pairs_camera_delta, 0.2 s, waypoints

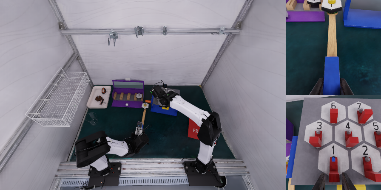R 148 40 872, 16 1 99, 97 17 -16, 25. L -13 263 865, 18 -35 92, 98 9 -16, 20. Camera 887, 0 -66 -75

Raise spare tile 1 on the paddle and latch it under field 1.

R: position x=+0 y=+0 z=+0 rotation rx=+0.5 ry=-0.1 rz=+0.1 grip=-1 | L: position x=+44 y=+36 z=-13 rotation rx=-0.3 ry=-2.9 rz=+2.3 grip=-12
